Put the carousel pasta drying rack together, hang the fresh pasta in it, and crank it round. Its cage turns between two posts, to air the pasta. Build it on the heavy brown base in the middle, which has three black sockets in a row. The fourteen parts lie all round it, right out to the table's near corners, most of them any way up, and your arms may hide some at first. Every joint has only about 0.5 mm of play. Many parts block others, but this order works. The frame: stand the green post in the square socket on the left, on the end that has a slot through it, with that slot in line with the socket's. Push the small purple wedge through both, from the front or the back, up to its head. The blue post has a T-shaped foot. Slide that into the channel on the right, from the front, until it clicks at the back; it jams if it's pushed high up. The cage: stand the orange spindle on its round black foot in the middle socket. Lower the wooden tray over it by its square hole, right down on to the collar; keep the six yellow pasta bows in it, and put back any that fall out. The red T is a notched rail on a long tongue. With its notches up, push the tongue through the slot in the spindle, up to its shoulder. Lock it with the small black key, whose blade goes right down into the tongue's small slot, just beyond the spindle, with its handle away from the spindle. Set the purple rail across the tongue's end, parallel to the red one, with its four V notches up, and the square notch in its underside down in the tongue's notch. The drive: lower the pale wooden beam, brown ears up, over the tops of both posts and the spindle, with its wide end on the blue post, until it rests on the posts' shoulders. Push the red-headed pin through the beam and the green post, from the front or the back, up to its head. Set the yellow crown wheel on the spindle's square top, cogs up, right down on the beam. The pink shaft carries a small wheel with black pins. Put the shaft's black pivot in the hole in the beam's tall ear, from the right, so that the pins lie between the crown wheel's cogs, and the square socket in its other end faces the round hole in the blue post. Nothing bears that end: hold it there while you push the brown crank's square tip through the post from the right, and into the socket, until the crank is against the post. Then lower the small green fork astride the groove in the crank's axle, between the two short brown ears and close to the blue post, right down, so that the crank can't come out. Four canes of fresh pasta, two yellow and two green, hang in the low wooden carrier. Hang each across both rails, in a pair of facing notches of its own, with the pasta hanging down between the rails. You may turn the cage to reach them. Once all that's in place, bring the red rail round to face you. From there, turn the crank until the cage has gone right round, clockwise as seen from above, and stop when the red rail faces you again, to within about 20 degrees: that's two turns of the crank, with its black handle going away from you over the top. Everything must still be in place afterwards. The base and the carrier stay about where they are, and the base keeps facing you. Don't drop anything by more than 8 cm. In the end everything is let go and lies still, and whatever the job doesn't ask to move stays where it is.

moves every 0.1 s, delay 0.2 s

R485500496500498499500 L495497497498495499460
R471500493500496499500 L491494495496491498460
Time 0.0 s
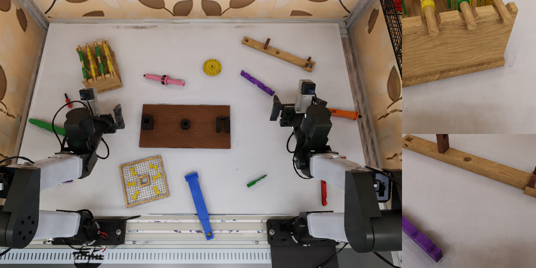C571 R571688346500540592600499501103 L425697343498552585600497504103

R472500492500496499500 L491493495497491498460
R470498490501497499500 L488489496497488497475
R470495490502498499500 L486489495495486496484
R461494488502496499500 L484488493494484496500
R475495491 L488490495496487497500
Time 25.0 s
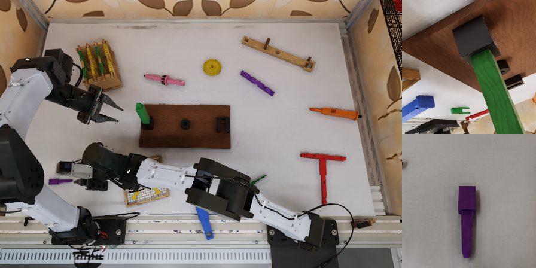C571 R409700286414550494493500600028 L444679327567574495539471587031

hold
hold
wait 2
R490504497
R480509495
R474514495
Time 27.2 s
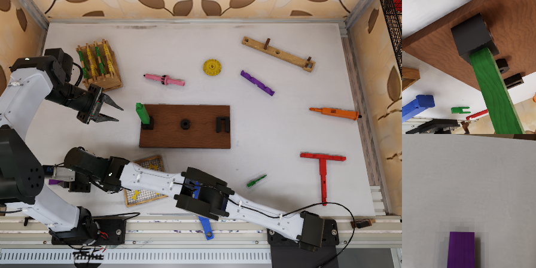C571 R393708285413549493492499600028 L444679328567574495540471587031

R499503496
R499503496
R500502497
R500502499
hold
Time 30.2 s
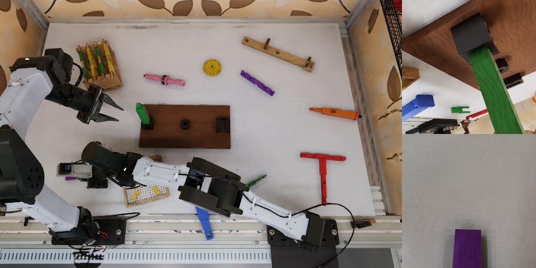C571 R408709289415551492486492599009 L444679328567574495539471587031

R513434508519488524491
R517435506520487525491
R520442504518488522491
R523442505519487522491
R525440506521487523491
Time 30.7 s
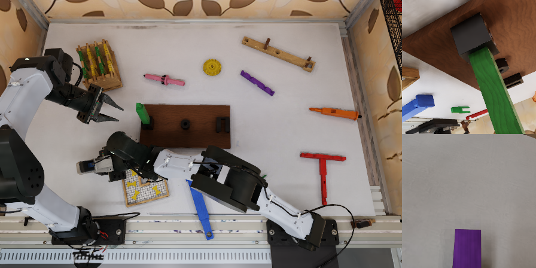C571 R421701292409540488476475594009 L444679328567574495539471587031

R525443503520488522491
R527444502520487522491
R528445500521487522491
R529449500520487520491
R531449500520487520491 L500499496504502500500
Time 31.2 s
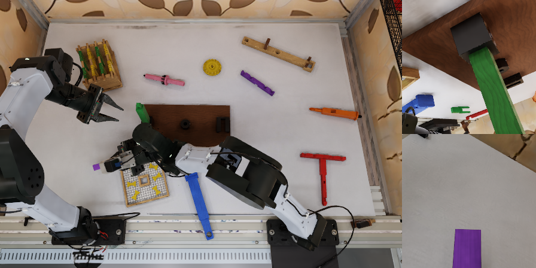C571 R434694294406529482471458586009 L444679328567574495539471587031

R533450500521487520491 L501497492507505501500
R533453498520487520491 L501496490509506501500
R535454498520487519491 L502492484514509501500
R536456498521487519491 L501490482518511502500
R532459497519488517491 L501491483518511502500
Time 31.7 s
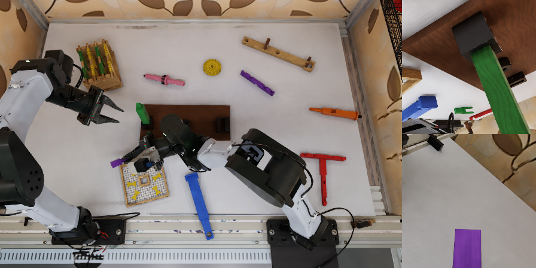C571 R449686296405519475469441575009 L445678326567574496543466584031

R532460497519488517491 L501491482520513503500
R532462496519488516491 L500493481523514503500
R529467496517489514491 L500493477525516504500
R523470497515491513491 L500491477527517504500
R512475496511493510491 L500490479527517505500
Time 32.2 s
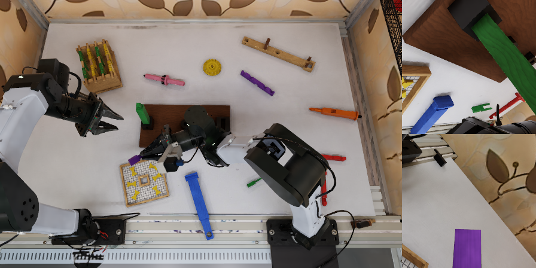C571 R463679297406511467470427561009 L446674317566575504553449568031

R506480495509494508491 L499492479527517505500
R502481497507496506491 L499494479527517505500
R501482499506497506491 L499494479527517505500
R500482500506498505491 L499494479527517505500
R500483501505499505491 L499493480527517505500
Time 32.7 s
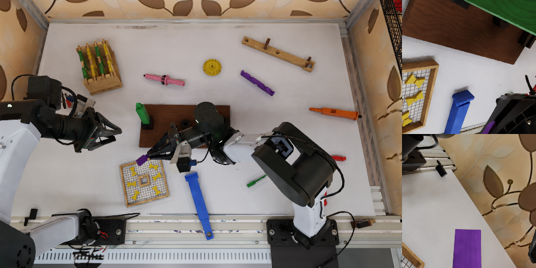C571 R466677296408508463471423556009 L447670308565574514565435539031

R500484501505499504491 L500493480527517505500
R499489502503500503491 L501492480527517504500
R499494502 L502492479527517504500
R498497502 L502492478526517503500
R498498502 L502493477526517503500
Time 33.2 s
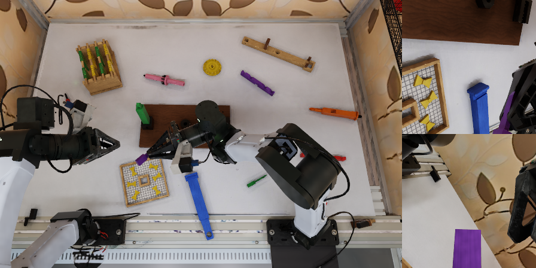C571 R466673295408506462473419552009 L448666299565572524573432504031

R498499501 L502494478524516503500
L502496483518513502500
L502497486516512502500
L502498488514510501500
L502499488513510501500
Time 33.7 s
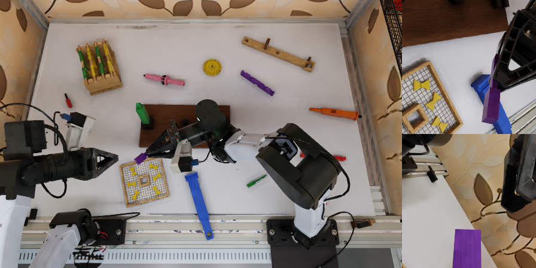C571 R466672296408506462474419552009 L449662291568566532574438473031

L502499489512509501500
L501499492510507501500
L501499492509506501500
L501499492510506500500
L502500491510507500500
